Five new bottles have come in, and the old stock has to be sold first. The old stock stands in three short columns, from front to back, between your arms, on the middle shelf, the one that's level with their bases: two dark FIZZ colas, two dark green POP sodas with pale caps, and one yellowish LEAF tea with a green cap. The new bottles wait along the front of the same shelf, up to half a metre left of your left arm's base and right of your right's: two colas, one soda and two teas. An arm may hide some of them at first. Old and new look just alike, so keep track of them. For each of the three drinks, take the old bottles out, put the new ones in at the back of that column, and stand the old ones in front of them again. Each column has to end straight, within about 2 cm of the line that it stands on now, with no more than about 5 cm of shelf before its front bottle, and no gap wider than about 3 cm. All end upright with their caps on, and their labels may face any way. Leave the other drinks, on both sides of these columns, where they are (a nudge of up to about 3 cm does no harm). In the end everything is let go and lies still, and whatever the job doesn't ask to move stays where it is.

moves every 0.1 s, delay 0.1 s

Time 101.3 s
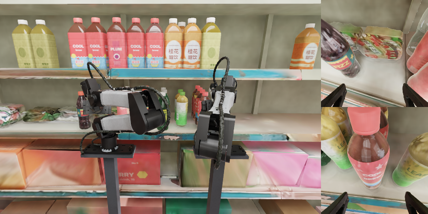C515 R569562463496548588600496507086 L417565468474539588596503527086

R522487510520488492500 L458472497521507515500
R531491509521491494500 L471478496516506512500
R534492507522492495500 L478487494510503508500
R528499503516496501500 L490489498507504508500
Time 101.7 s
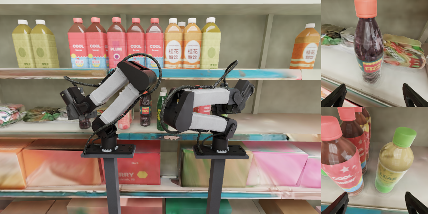C515 R583562464500535594600493502086 L403566464470529591594497533086

R522506499510500506500 L499488502505505508500
R508503500507498503500 L503485505504506509500
R500501500505497502500 L504487504503505507500
R495499501504496501500 L504490504503505505500
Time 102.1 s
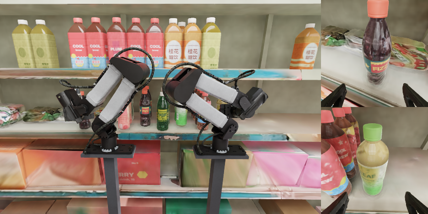C515 R590563464502529596600495499086 L401565464469526591595499533086

R493501501503497502500 L504491504502505505500
R493503501502497503500 L504493503502504504500
R493504500501497504500 L503496502501503502500
R494503500501498504500 L502497501
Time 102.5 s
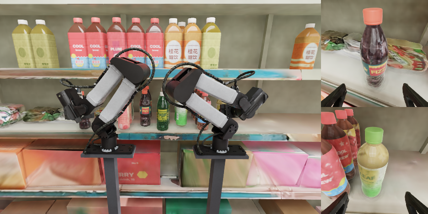C515 R590563464501527596600494501086 L402563465471523593596501529086

R495502500500499504500
R496502500
R498501500
hold
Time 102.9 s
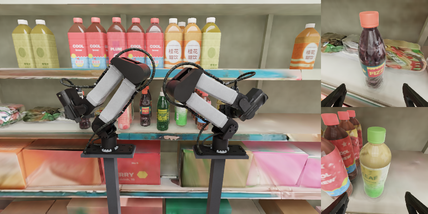C515 R589563464500526597600496501086 L403563465472522594596502528086

hold
hold
hold
hold
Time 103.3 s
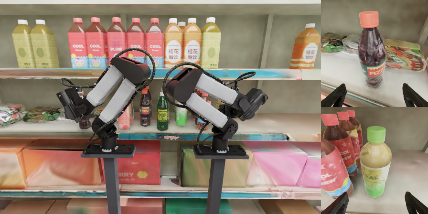C515 R589563464499526597600497501086 L403563465472522593596502528086

hold
hold
L498499500
L498499500
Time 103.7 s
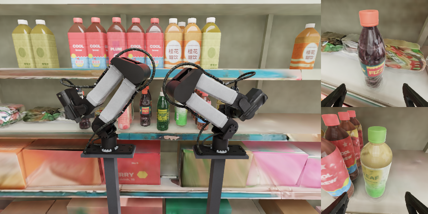C515 R588563464499526597600497502086 L403563465473523593596501528086

R506497505503498497500 L489494505502498504500
R510494511505496495500 L479489510504497507500
R511496516506494495500 L476489516505496507500
R511496518507493495500 L476491520506496506500
R510496519507494495500 L479489522507495507500
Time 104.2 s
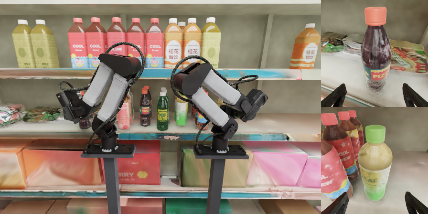C515 R590565467493524597600499507086 L399566469472522594596499528086

R510495520507495494500 L480487524507494509500
R508493521507496494500 L483490527507495507500
R509493522507498494500 L484493530507495506500
R509492523507500493500 L489497527505497504500
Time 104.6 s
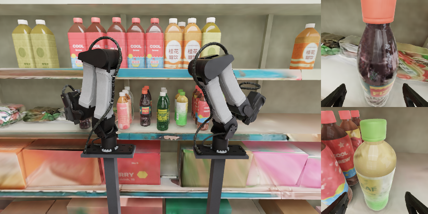C515 R589567473485521597599502515086 L397568478472520594596499528086

R509492524506501493500 L495500523503500502500
R508493524506502494500 L496495513503499503460
R506494525506503495500 L496495507502499502460
R502498519504502496500 L497496502502498501460
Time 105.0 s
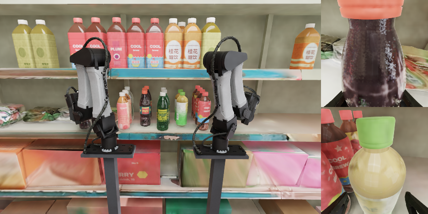C515 R588569480480519596598503520086 L396569483474519595596499527062

R500500514502500497500 L497497502502498501460
R504496509503501496460 L497495502502499502460
R506497506502502496460 L497493503502499502460
R506497505502502497460 L493478503504497505490
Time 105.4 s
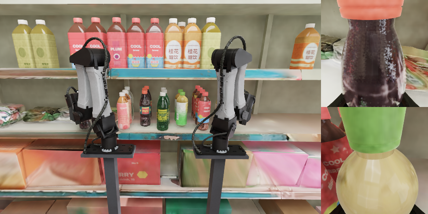C515 R586570483478519596598503521063 L396569483474518595596499527062

R506497504502502497460 L488464503506496509490
R506496504502502497460 L494464502504492507490
R505495504502501497460 L499465502502489506490
R508485505503502496490 L511469499499486503490
